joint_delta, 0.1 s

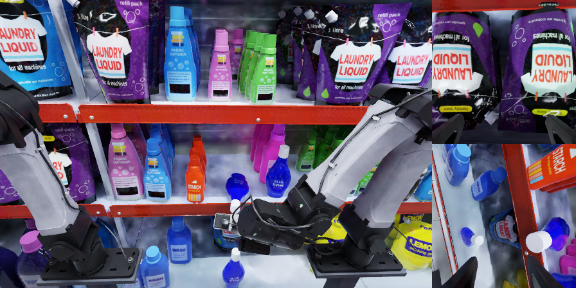R joints 97 82 24 -3 43 -3, 79 -42 35, 63 43 -65, 76 -19 62, 59. L joints 95 94 82 -87 56 -78, 110 588 225, 83 -1 -56, 2 100 0, 92. Camera -326 40 519, 87 -3 -49, -3 -100 1

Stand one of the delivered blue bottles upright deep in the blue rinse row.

R444431515439414297499
